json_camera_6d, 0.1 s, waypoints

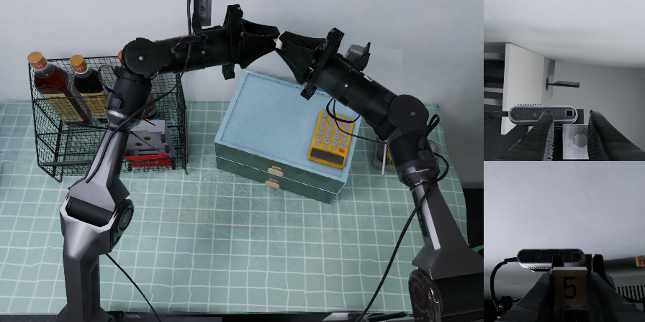R 76 -198 614, -78 -59 20, -14 48 87, 19. L 48 -210 624, 94 -23 24, 10 -48 -87, 18. Camera 937, 1 -43 -90
{"right": {"position": [0.076, -0.198, 0.614], "rotation": [0.608, -0.651, 0.456, -0.141, 0.476, 0.868], "gripper": 0.019}, "left": {"position": [0.048, -0.210, 0.624], "rotation": [-0.319, -0.844, 0.432, 0.103, -0.484, -0.869], "gripper": 0.018}}

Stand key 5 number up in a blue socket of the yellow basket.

{"right": {"position": [0.101, -0.166, 0.628], "rotation": [0.629, -0.669, 0.395, -0.011, 0.501, 0.866], "gripper": 0.007}, "left": {"position": [0.048, -0.211, 0.622], "rotation": [-0.319, -0.842, 0.436, 0.093, -0.485, -0.869], "gripper": 0.020}}
